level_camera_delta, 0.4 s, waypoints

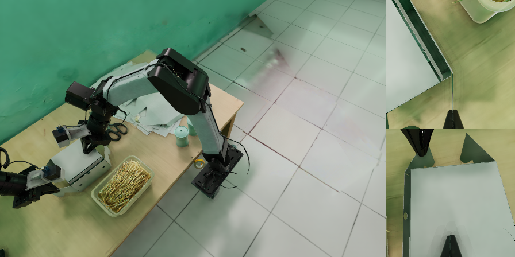R -348 617 322, -48 76 -43, -65 2 76, 0. L -423 641 197, 42 90 14, 27 2 -96, 1. Camera 711, 0 83 55, 100 0 0

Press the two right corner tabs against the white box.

R505498500499499499500 L500499497498505502535
